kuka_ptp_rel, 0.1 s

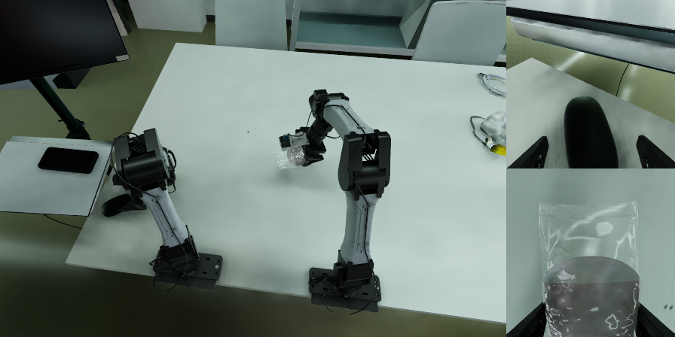R joints 13 123 104 -70 -15 -96, 399 -89 88, -3 26 -96, 94 32 5, 79. L joints 27 109 45 -21 -69 -92, 176 500 47, -40 85 -35, 88 46 12, 85. Camera -196 4 858, 55 8 -83, 13 -99 -1

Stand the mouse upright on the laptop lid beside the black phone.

R: PTP_REL {A1 -1.67, A2 -2.60, A3 -3.70, A4 1.35, A5 0.24, A6 0.75}
R: GRIP(38.8)
L: PTP_REL {A1 0.82, A2 1.43, A3 0.37, A4 0.72, A5 -0.01, A6 -0.19}
L: GRIP(83.7)
